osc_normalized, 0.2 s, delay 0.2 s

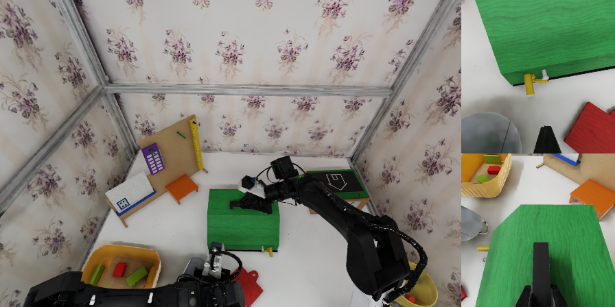R 358 -6 173, -2 83 -55, 100 3 0, 14. L 172 74 101, 74 -11 -67, -15 -99 0, 0. Camera -55 17 851, 69 4 -72, 5 -100 -1

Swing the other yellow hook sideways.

[0.004, -0.002, -0.004, -0.003, 0.000, -0.001, 1.00, 0.000, 0.000, 0.000, 0.000, 0.000, 0.000, 1.00]
